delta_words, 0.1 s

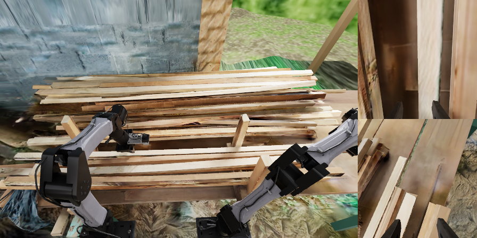R 639 561 363, 52 82 23, 41 -1 -91, 45. L -222 704 440, 23 96 13, 2 13 -99, 36. Camera 807, 0 75 66, 100 0 0

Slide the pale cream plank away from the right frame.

R right 0 tipaway 0 close 1 L left 13 down 1 near 9 tipnear 2 ccw 1 tipleft 5 close 1
